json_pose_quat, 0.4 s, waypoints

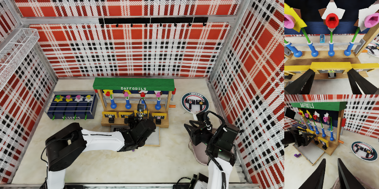R 255 -286 191, 79 51 -34, 53 -85 -2, 30. L 343 -64 140, 94 -7 -34, -7 -100 0, 77. Camera -130 -72 877, 64 1 -77, 0 -100 -1
{"right": {"position": [0.255, -0.286, 0.191], "rotation": [0.166, -0.787, -0.223, -0.551], "gripper": 0.030}, "left": {"position": [0.343, -0.064, 0.140], "rotation": [0.022, 0.817, -0.029, 0.576], "gripper": 0.077}}

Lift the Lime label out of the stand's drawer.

{"right": {"position": [0.255, -0.286, 0.190], "rotation": [0.167, -0.785, -0.222, -0.553]}, "left": {"position": [0.352, -0.068, 0.138], "rotation": [0.022, 0.811, -0.013, 0.584], "gripper": 0.036}}
